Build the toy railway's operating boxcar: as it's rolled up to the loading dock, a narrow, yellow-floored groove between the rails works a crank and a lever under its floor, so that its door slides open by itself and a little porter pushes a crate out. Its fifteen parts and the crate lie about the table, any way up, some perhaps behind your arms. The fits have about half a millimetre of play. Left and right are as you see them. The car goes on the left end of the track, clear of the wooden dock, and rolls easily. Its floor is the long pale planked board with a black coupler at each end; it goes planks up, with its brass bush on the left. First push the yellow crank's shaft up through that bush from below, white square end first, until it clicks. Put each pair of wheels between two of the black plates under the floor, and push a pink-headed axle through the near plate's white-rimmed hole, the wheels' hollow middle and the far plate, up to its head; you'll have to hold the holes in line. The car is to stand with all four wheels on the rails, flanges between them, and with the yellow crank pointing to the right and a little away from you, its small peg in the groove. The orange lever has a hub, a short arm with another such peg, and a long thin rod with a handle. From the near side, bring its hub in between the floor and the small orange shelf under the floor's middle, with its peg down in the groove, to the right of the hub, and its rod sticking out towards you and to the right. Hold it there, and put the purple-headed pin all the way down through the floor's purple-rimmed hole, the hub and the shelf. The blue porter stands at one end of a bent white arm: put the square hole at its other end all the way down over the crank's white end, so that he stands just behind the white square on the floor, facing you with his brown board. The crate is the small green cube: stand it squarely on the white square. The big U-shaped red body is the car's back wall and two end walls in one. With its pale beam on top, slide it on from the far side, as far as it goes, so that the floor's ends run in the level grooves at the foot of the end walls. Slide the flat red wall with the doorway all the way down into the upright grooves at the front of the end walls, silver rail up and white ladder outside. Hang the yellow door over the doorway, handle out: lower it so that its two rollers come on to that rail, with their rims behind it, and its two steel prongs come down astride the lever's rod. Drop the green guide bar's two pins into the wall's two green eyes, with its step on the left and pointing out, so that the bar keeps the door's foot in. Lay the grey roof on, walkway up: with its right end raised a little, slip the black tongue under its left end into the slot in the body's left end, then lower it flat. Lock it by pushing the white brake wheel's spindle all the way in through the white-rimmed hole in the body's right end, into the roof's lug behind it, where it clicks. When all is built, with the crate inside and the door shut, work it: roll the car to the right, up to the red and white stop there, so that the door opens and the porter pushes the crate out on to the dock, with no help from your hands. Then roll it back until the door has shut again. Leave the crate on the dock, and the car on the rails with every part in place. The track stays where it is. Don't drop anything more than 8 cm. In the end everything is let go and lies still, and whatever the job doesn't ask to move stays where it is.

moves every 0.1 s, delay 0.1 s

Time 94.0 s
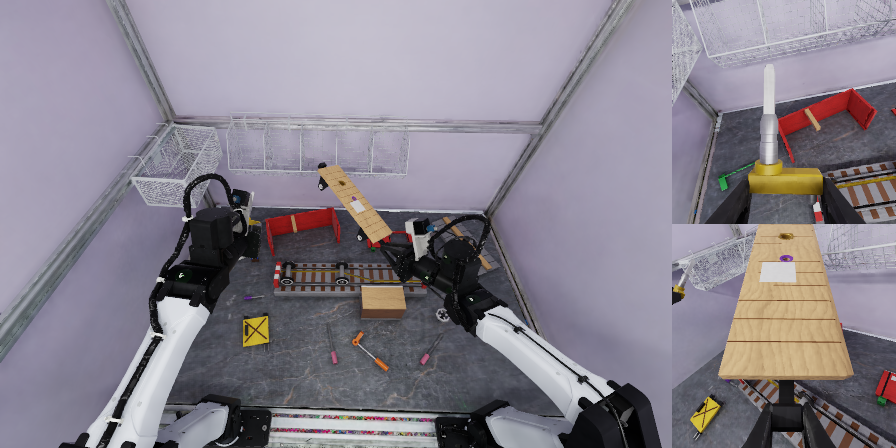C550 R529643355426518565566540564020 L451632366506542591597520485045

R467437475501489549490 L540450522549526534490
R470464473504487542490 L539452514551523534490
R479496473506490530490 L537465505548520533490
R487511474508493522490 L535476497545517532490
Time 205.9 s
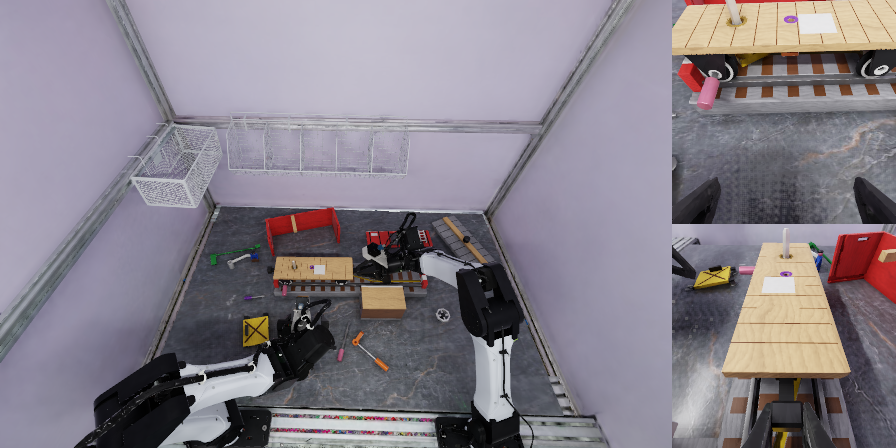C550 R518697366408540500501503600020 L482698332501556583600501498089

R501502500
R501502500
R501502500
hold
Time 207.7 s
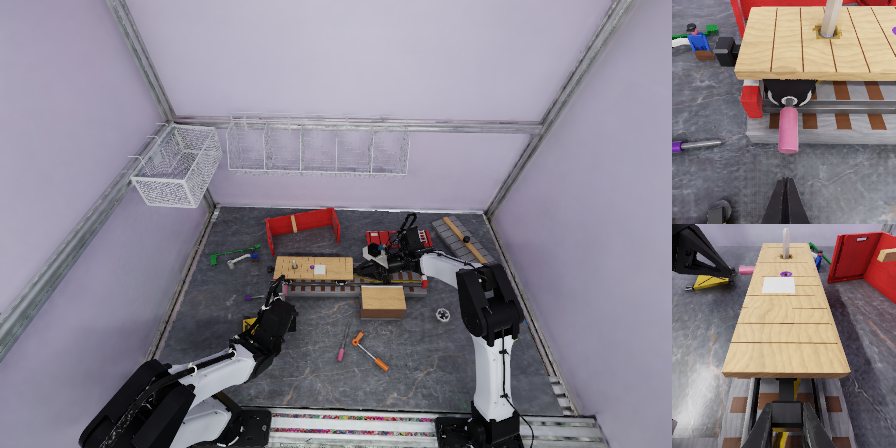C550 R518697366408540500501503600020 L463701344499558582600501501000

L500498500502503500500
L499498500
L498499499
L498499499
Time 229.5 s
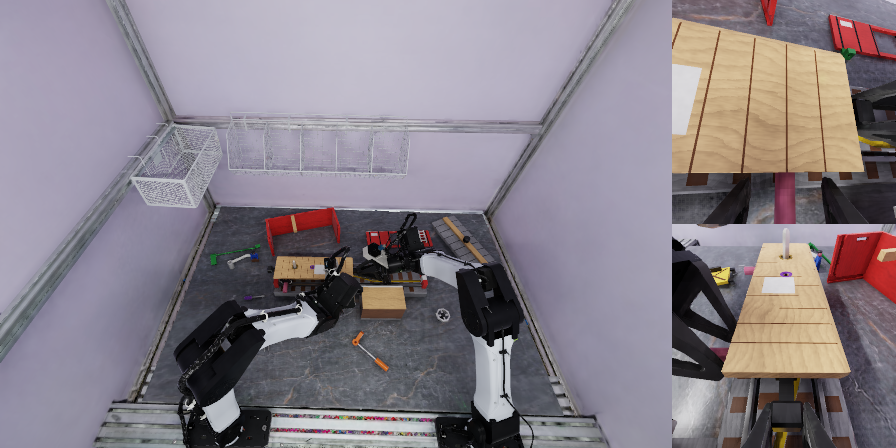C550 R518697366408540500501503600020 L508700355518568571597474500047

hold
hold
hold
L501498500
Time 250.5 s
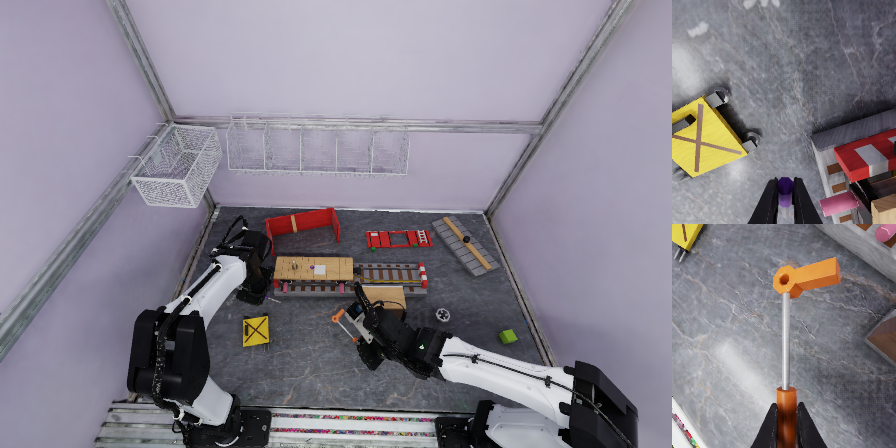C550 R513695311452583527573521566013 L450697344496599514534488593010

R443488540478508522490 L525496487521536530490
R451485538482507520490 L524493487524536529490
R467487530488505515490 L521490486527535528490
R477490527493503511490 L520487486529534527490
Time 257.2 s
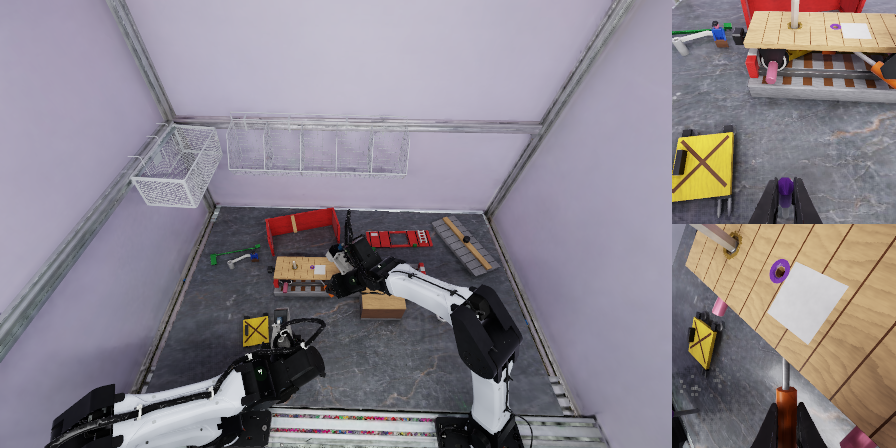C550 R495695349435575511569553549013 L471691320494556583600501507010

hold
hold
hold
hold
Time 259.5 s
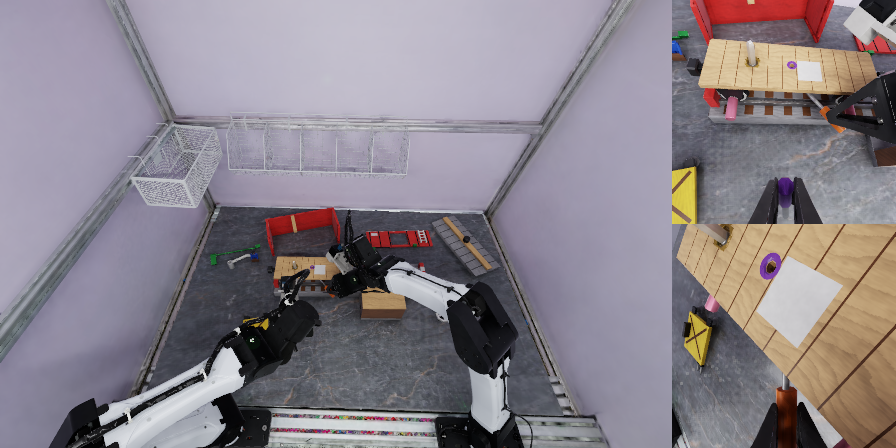C550 R495697349434575508567554551013 L480678333512564576599486496010

L521450543520526490490
L516452542525526493490
L512454540528525495490
L507463535529522499490
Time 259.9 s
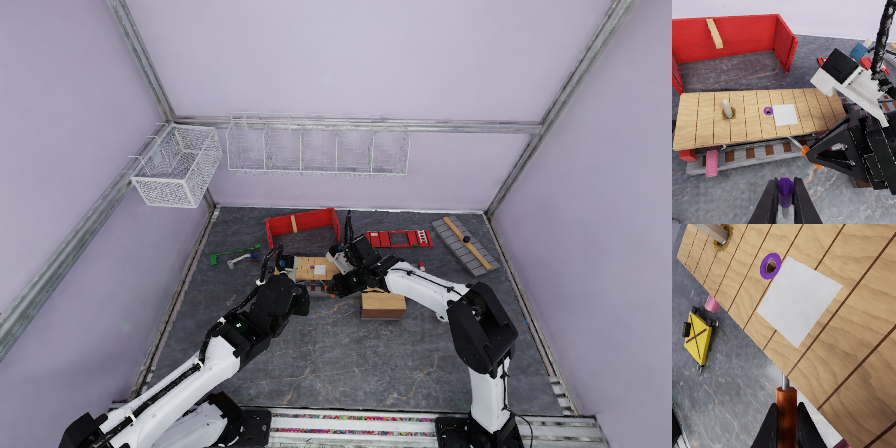C550 R495697349434575508567554551013 L482670345531553579595479477010

L504470531529520502491
L505474529529517503490
L504474529529515503490
L506479530526512503491
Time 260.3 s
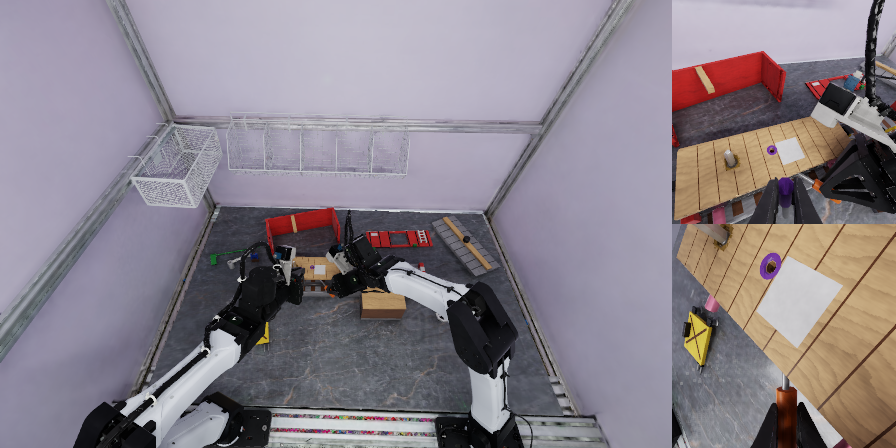C550 R495697349434575508567554551013 L480669355542538582590487459010

L506483531524510503491
L510488531519508503491
L512493530516506502491
L512492526513505501491
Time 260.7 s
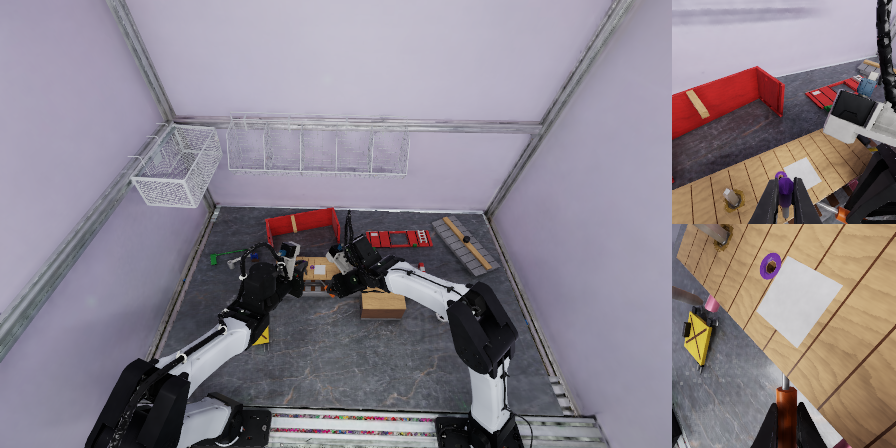C550 R495697349434575508567554551013 L482675363546534582588495453010

L512487524513504500491
L511484519512503499490
L508487514510502499490
L505492510507502500490
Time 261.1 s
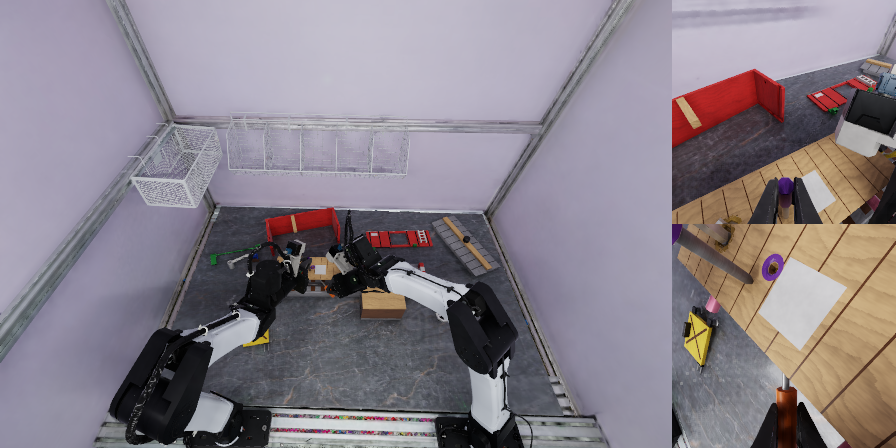C550 R495697349434575508567554551013 L484676367547530583587497451010

L504496507505502500490
L504496505504502500490
L503496504504502501490
L503496503503502501490
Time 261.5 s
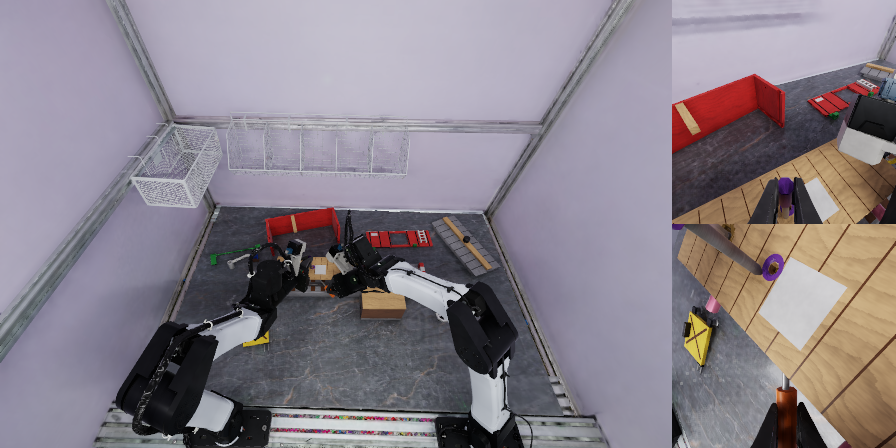C550 R495697349434575508567554551013 L485676368547528584587497451010

L503496503503502501490
L503496503503502501490
L503496503503502501490
L503496503503501500490
L503496502
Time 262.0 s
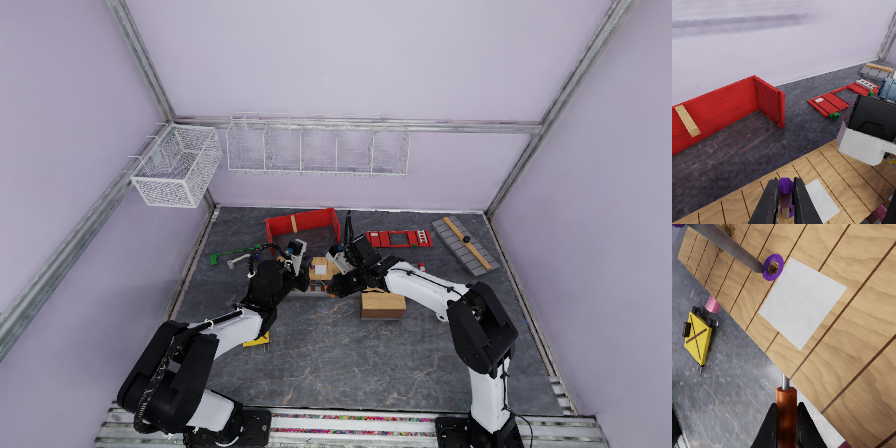C550 R495697349434575508567554551013 L485676369548527584587499451010

L502496502
L501496501
L501496501
L501496501
L501496501
L501496501
L501496501
L500497501
L500497501
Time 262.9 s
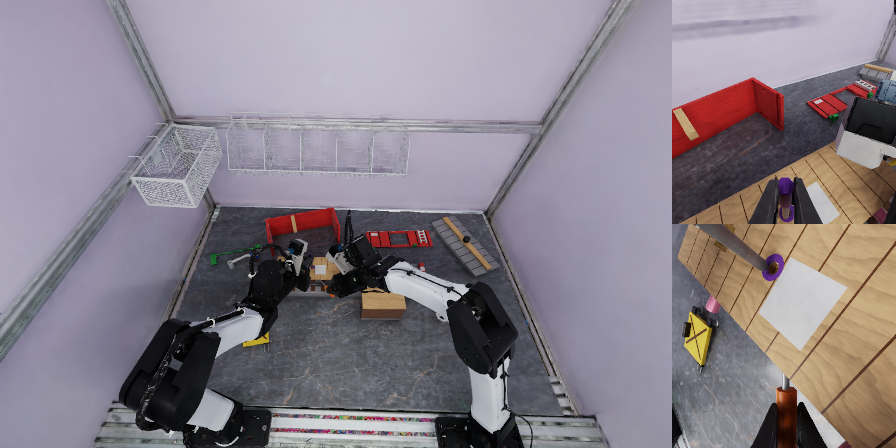C550 R495697349434575508567554551013 L485676369548526584587499450010

L500498501
L500498501
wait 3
L501499500502500500491
L502500500503501500491
L502500500
L501501499
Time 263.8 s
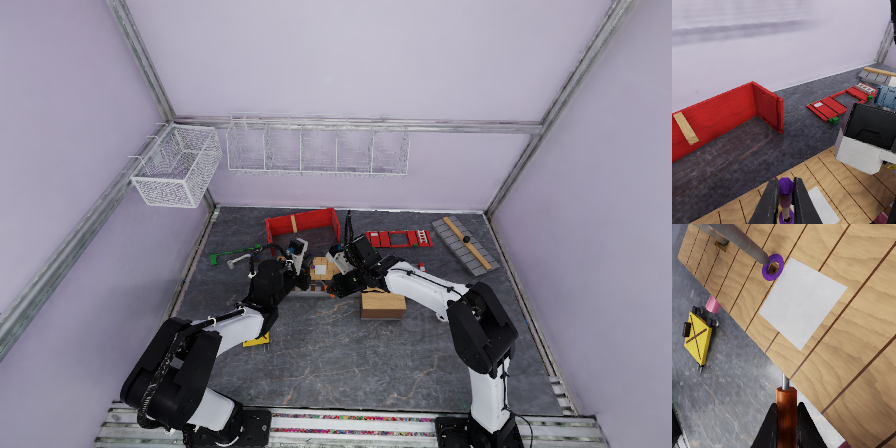C550 R495697349434575508567554551013 L486675370549524584587500450010

L501501498
L501502497
L500503497
L500504497
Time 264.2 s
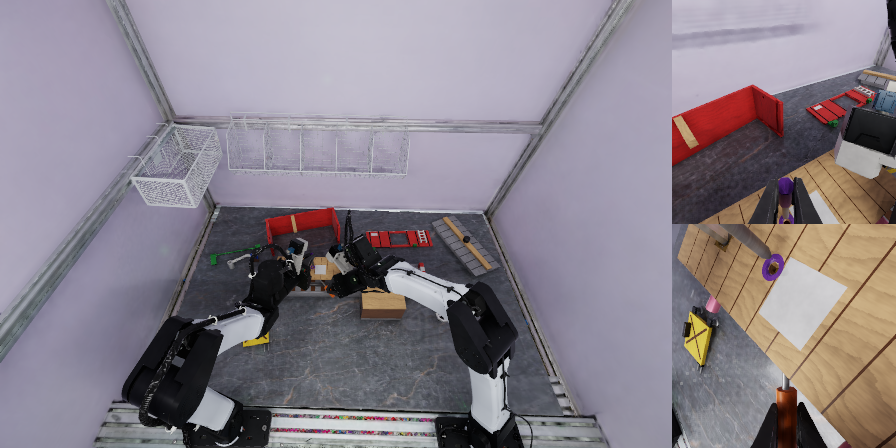C550 R495697349434575508567554551013 L486675370549523584586500450010

L499504497
L499504497
L499504498
L500503498
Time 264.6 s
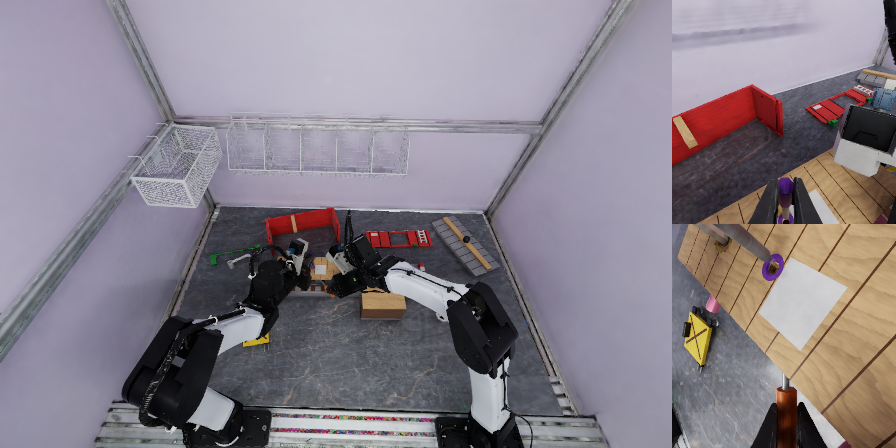C550 R495697349434575508567554551013 L486675369549523584586500449010

hold
hold
hold
hold
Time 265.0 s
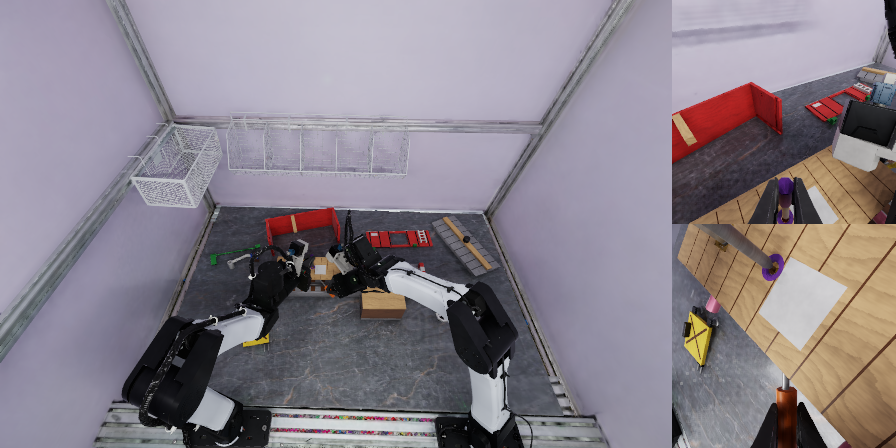C550 R495697349434575508567554551013 L486676369549524584586500449010

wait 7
L499501501
L499501501501500500491
L499505501
L499508501500499500491
L499508501
L500506501
L500503501
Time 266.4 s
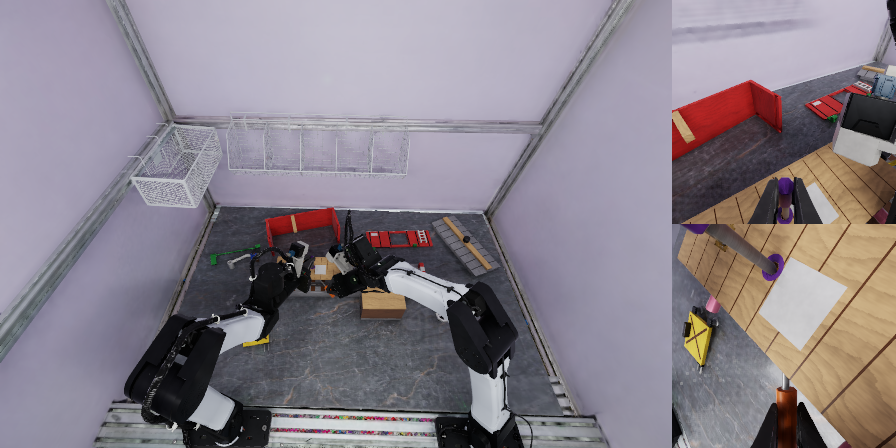C550 R495697349434575508567554551013 L486677369549524584586500449010

L500503501
L499504501
L499504501
L499504501
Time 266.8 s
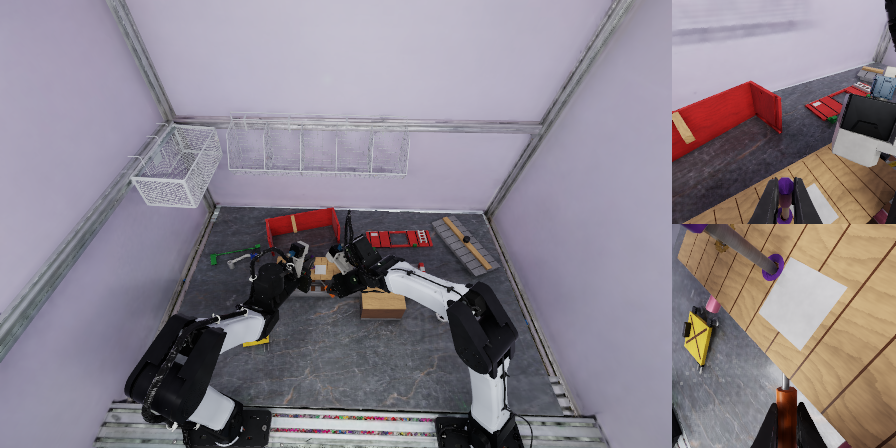C550 R495697349434575508567554551013 L486677369549523584586501449010

L499503501
L500502501
hold
hold
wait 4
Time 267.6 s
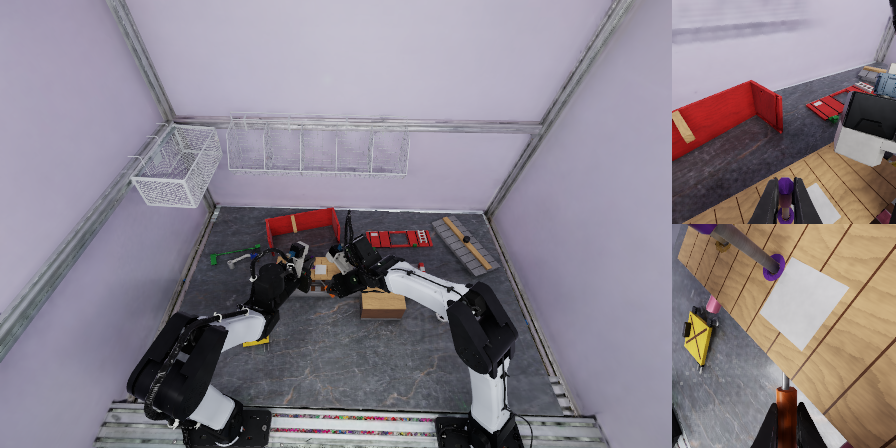C550 R495697349434575508567554551013 L486678369549523584586501450010

R499500498500502500490
R499499497500504500490
R499499496500504500490
R499499497
R501499497 L500497500
R502499497 L500497500
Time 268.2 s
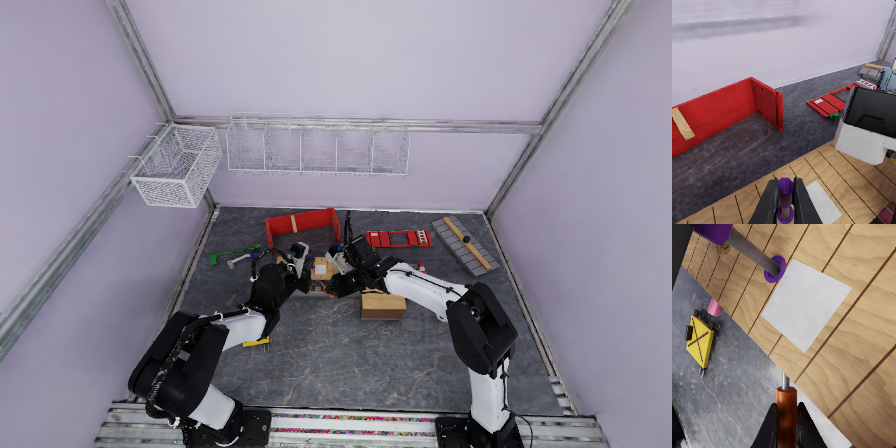C550 R494697349434574509568555549013 L486679369549524584587501450010

R502499497 L500497500
R503499497 L500497500
R503499497 L500497500
R503499498 L500497500
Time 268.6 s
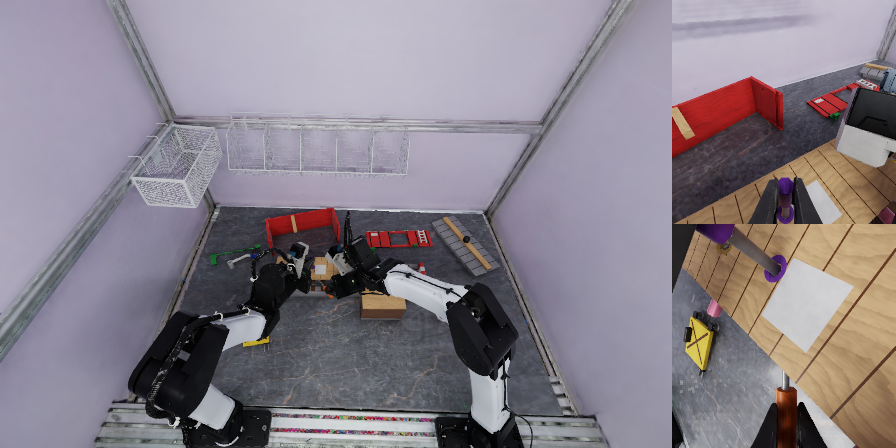C550 R494697349434574511568554549013 L486679369548524584587501450010

R503499498 L500496500
R502498498 L500496500
R502499498 L500497500
R502499498 L500497500
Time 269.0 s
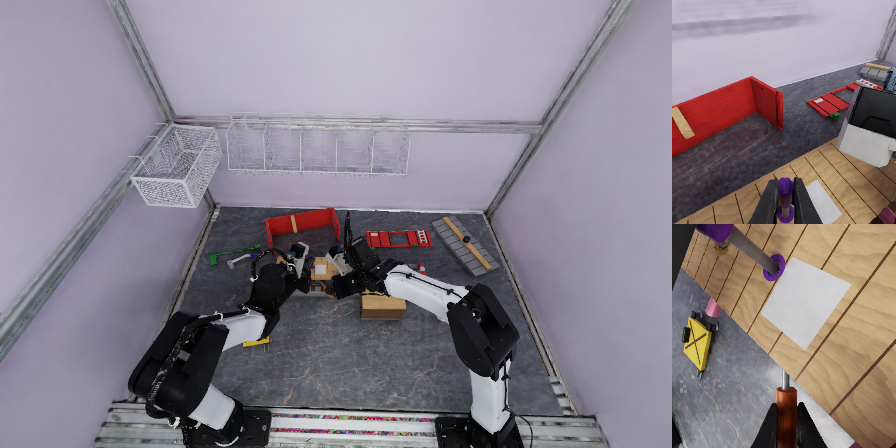C550 R494697349435575511569553549013 L486679369548524584587500450010

R501499498 L500497500
R500499498 L500497500
R500499498 L500497500
L500497500
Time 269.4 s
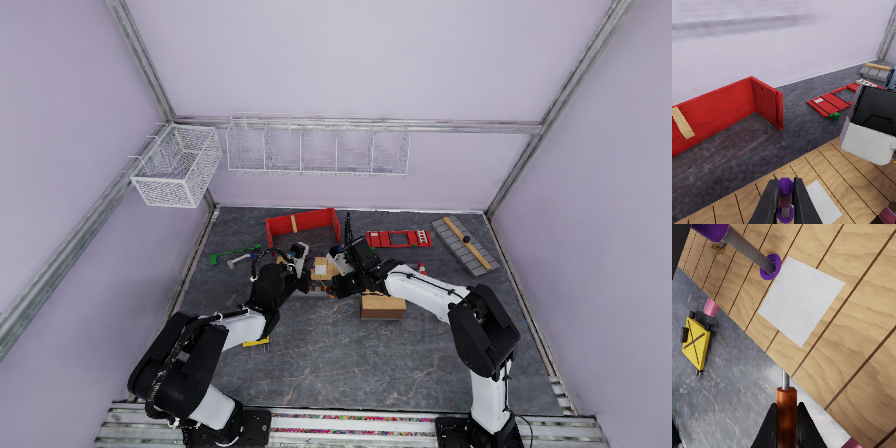C550 R495697349435575512570553549013 L486679369548524584587500450010

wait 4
R499500499
R498500498
R498500498
R498500498
R498500499
R498500499
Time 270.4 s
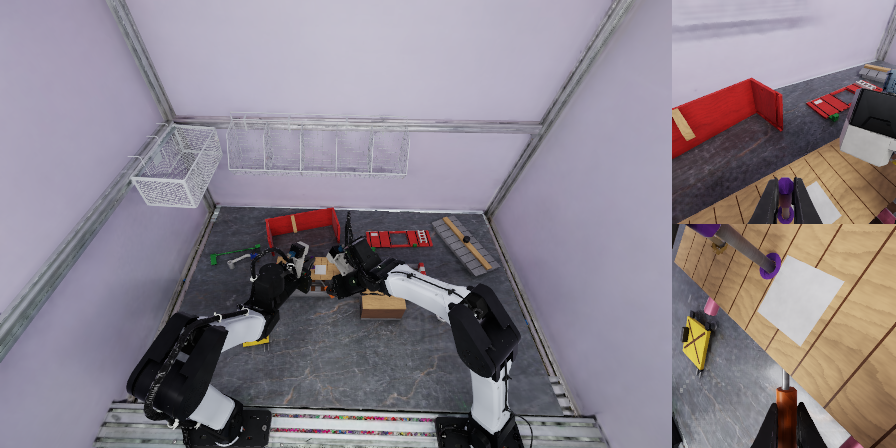C550 R495697348435575511570553548013 L486678369549524584586501450010

R498500499
R498500499
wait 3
L500501501
L500502502502500499491
L500505502
L500509501
L500515500499499500491
L498520499498498501490
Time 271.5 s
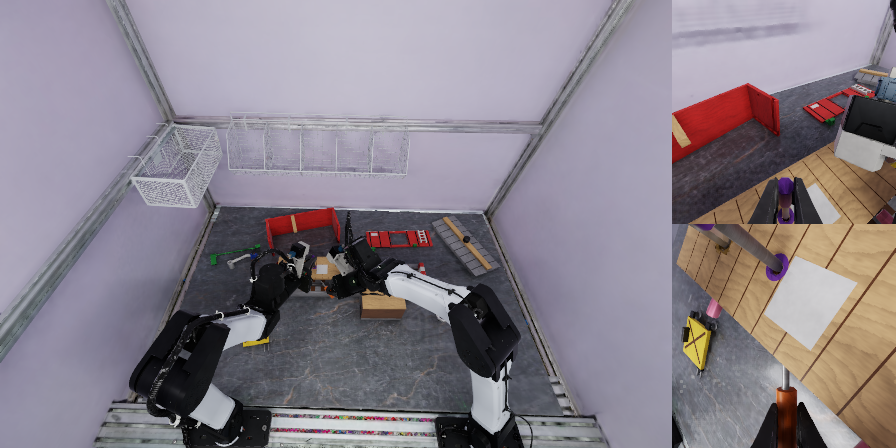C550 R495697348435575511570553548013 L487677369551521583585500448010

L496520499497498502491
L495520499496497502491
L495520499495497503491
L495520499495497503491
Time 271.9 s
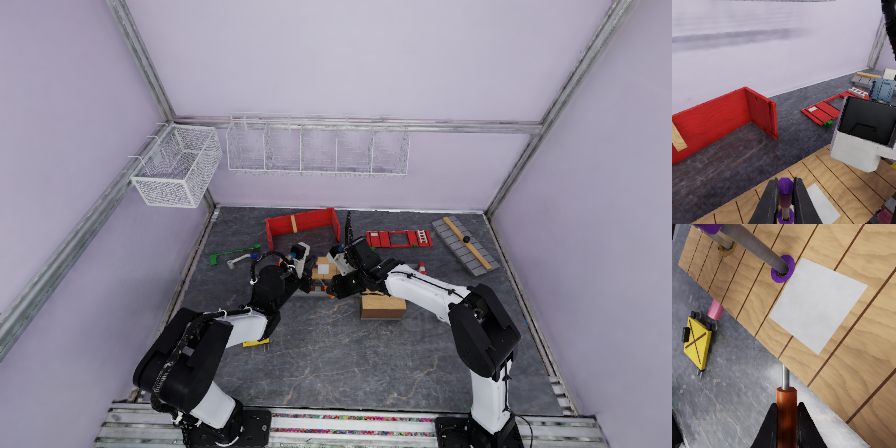C550 R495696348435575511570553548013 L488677369552519583585500447010

L494520500495497503491
L494520500495497503491
L494519499495497503491
L495519499494497503491
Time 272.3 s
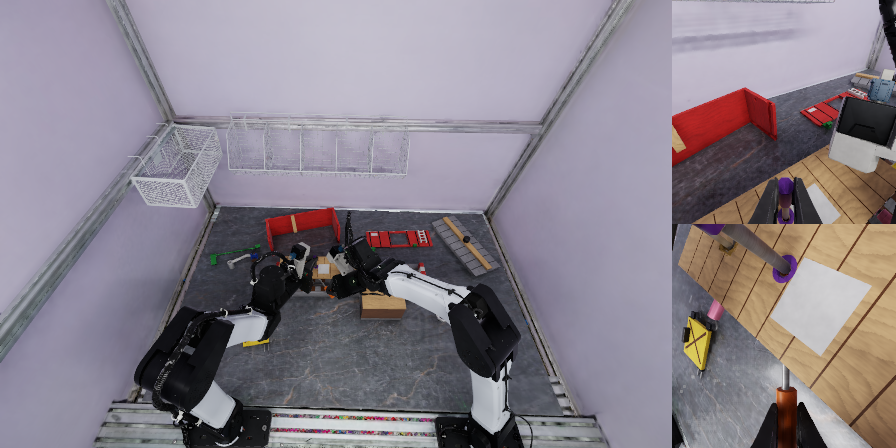C550 R495696348435575511570553548013 L488677369552518583585500447010

L495519499494497503491
L495519499494497503491
L495515499494497503491
L495510499494498503491
L494509499494497503491
L494507499494497503491
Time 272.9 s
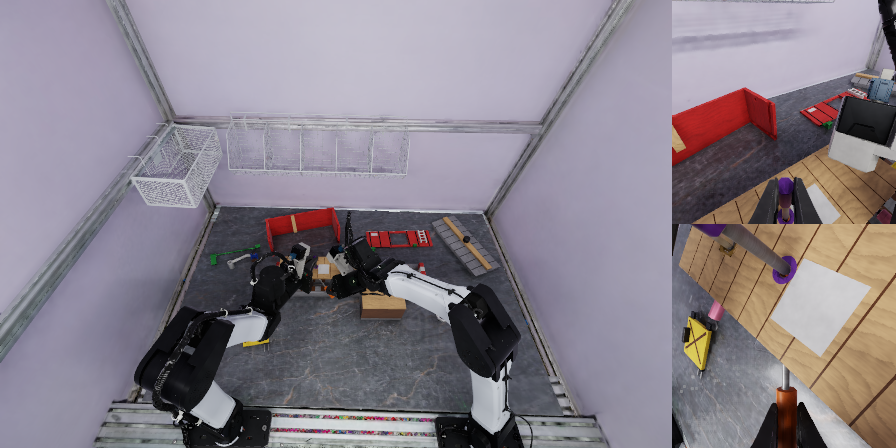C550 R495696348435575511570553548013 L488678369552519583585500447010

L495505500496497502491
L497499500
L499496500
L500495500
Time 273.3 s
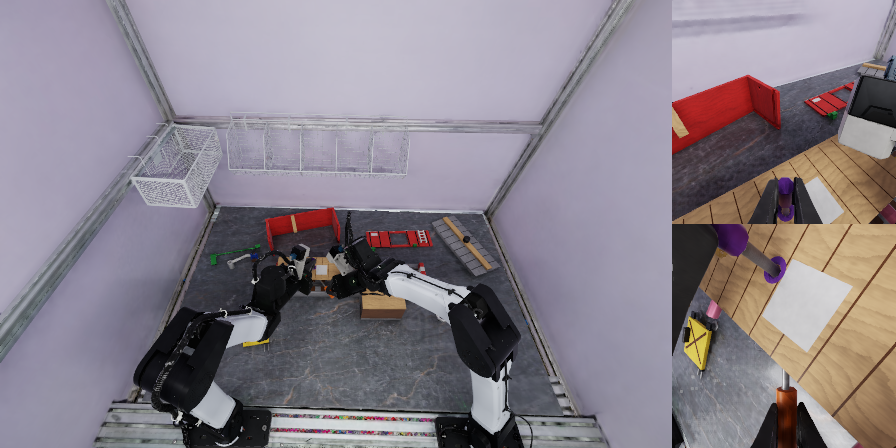C550 R495696348435575511570553548013 L487680369549523584586500449010

L499495500
L499495500
L500495500
L501495500
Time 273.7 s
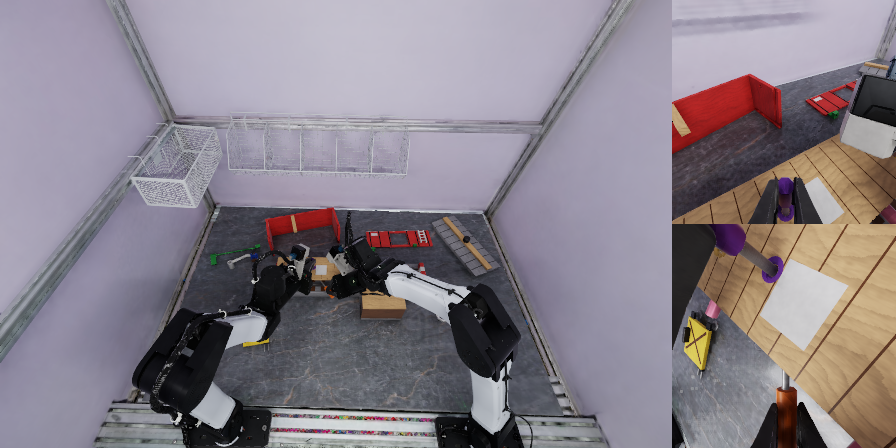C550 R495696348435575511570553548013 L487680369548524584587500450010

L501496501
L501495501
L501496501
L501495501
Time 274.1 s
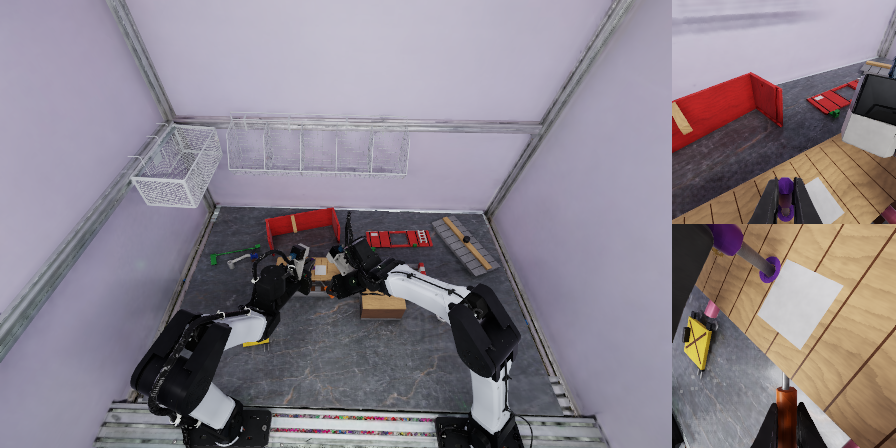C550 R495696348435575511570553548013 L486680369548525584587500450010

L501496501
L501496501
L501497500
L501497500
L501497500
L501497501
L501498501
hold
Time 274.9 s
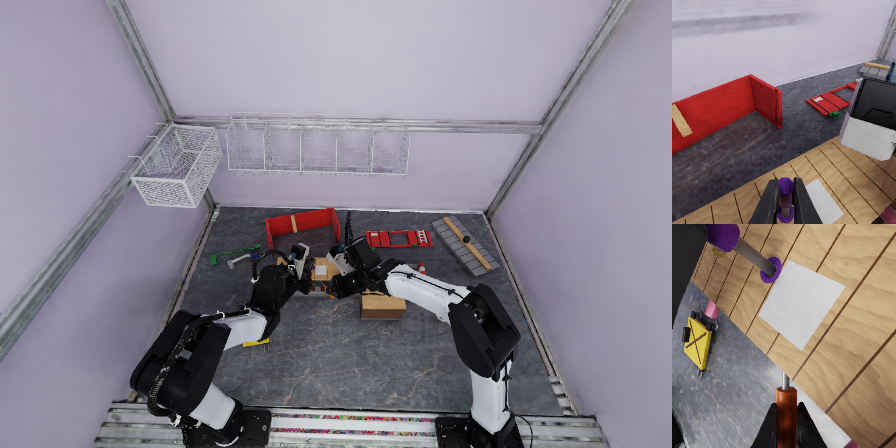C550 R495696348435575511570553548013 L487680369548524584587500450010

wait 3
R503501500499498500490
R507501500499496499490
R506501501499495500490
R507502502500495499490
